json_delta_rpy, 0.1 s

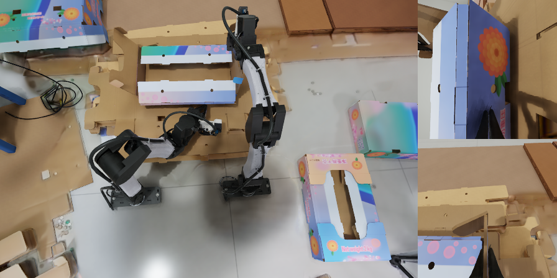R 559 -223 290, 84 -3 -54, -4 -100 -1, 3. L 328 -77 146, 82 -53 -23, -27 0 -96, 0. Camera -151 -29 1017, 36 -6 -93, -8 -100 3

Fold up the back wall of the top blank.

{"right": {"grip": 0.00}, "left": {"position": {"x": 2.0, "y": 0.0, "z": 0.7}}}
